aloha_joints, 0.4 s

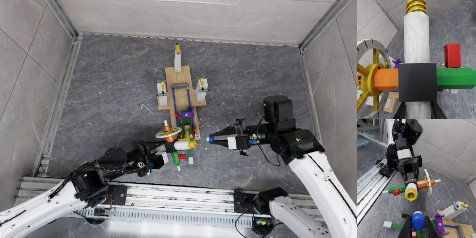R joints 18 63 50 -39 -70 -73, 177 -85 257, -9 96 -27, 91 18 37, 16. L joints -53 37 15 1 4 33, 163 68 168, 51 -79 -34, -82 -32 -48, 26. Camera 23 20 829, 34 1 -94, 6 -100 1
[-0.923, 0.644, 0.267, 0.022, 0.066, 0.576, 0.27, 0.309, 1.102, 0.868, -0.673, -1.221, -1.271, 0.18]

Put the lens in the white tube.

[-0.923, 0.644, 0.267, 0.022, 0.066, 0.576, 0.13, 0.387, 1.104, 0.815, -0.525, -1.250, -1.182, 0.12]
